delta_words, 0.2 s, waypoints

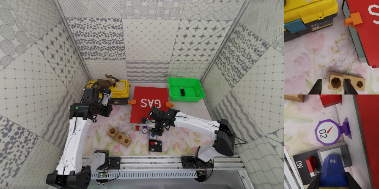R 97 770 305, -26 96 4, 31 4 95, 36. L -194 604 377, 19 82 54, 94 0 -33, 33. Camera 886, 2 77 63, 100 -2 0

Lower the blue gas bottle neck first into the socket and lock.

R right 4 down 2 tipaway 1 cw 16 tipright 1 close 36 L right 0 tipaway 0 open 1
